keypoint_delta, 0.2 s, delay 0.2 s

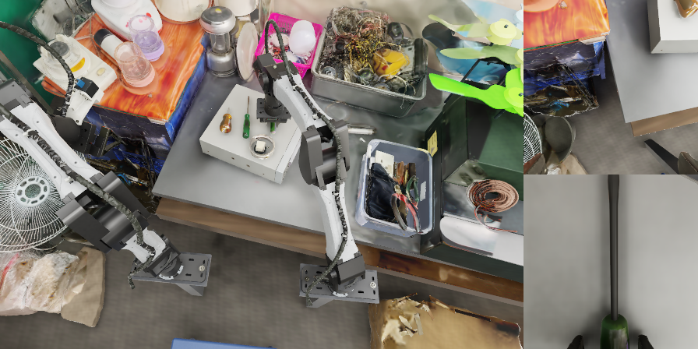R 50 786 611, 1 98 19, 100 0 0, 37. L -368 603 427, 26 82 51, 90 -2 -42, 92. Camera 884, 2 88 47, 100 -2 0

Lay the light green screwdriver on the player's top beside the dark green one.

R514448495496495518504497509 L500500500504500498496500502
